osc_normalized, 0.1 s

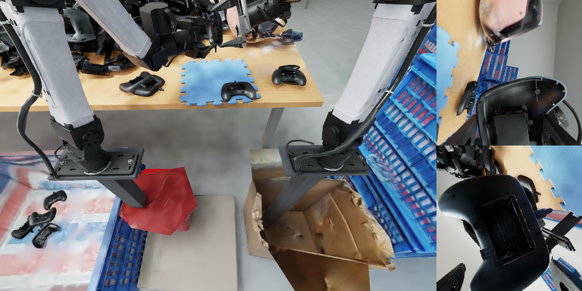R 354 -22 197, 2 94 -34, -61 -26 -75, 91. L 398 9 162, 64 -77 -5, 19 9 98, 68. Camera -249 -3 418, 59 -2 -81, -2 -100 1

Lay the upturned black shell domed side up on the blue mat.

[0.000, 0.000, 0.000, 0.000, 0.000, 0.000, -1.00, 0.000, 0.000, 0.000, 0.000, 0.000, 0.000, -0.35]
